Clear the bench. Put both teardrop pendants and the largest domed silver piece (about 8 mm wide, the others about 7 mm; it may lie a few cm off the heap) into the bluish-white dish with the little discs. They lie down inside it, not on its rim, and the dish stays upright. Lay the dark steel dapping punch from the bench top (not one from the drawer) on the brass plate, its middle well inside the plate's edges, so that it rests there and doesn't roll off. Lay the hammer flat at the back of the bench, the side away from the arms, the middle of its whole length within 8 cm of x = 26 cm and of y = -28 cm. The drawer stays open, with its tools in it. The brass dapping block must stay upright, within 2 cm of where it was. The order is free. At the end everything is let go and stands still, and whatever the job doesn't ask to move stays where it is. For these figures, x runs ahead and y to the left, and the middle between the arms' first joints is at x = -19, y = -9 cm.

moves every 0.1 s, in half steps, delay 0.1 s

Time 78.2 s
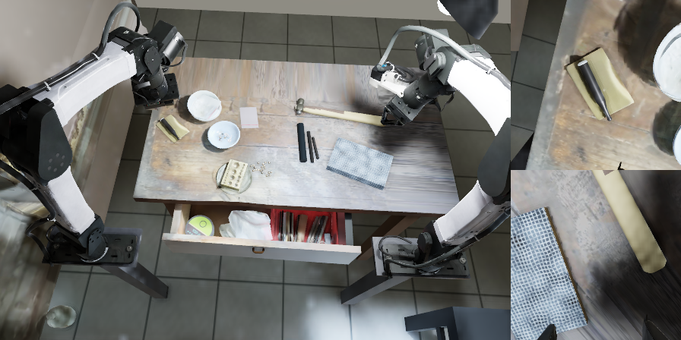C563 R584690388476595520567502574050 L440687391493597523597501524022

done
